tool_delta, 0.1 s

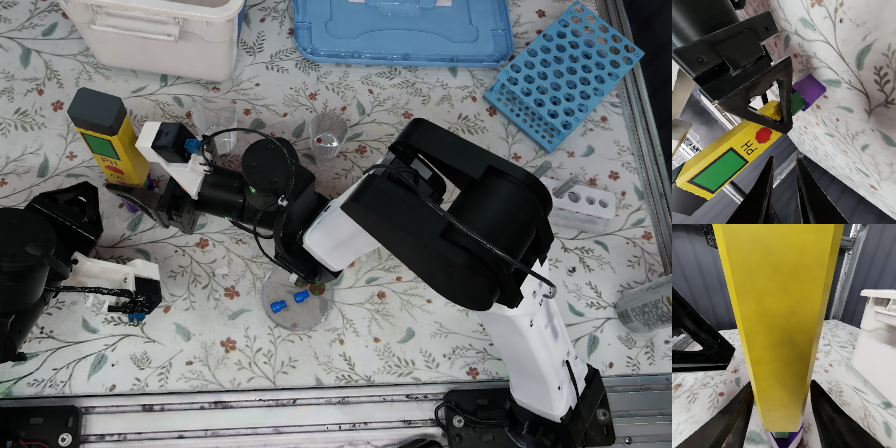R -170 604 283, -97 3 25, 25 -1 97, 56. L -203 574 228, 12 54 84, -55 73 -39, 21. Camera 694, 11 93 35, 99 -11 0

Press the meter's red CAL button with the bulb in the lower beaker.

R502500500500501500520 L500500500500500500499
